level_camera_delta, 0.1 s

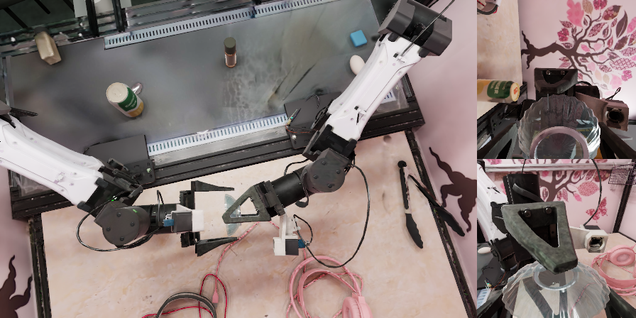R -21 519 -24, 100 4 6, 6 3 -100, 91. L -9 513 -27, -90 3 -43, -2 -100 -3, 82. Camera 761, 0 99 16, 100 0 0

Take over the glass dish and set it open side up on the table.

R500492499498501496501 L500495500499500501495
